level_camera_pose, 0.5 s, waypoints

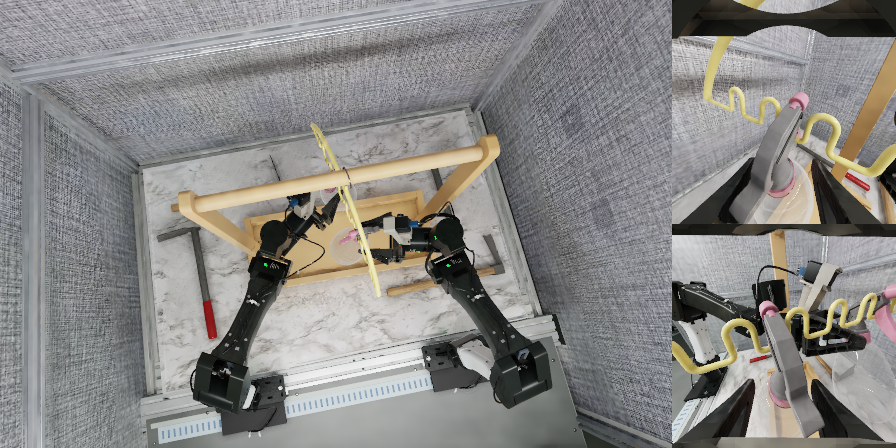R 60 843 162, -100 0 3, 3 10 99, 59. L -19 834 283, 65 -2 76, 76 -11 -64, 59. Camera 1168, 0 97 23, 100 0 0
R515711291400500503503510599059 L495709321565498576576489436059

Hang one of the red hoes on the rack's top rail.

R531703291401497512512507599060 L481726302563524574577490438059
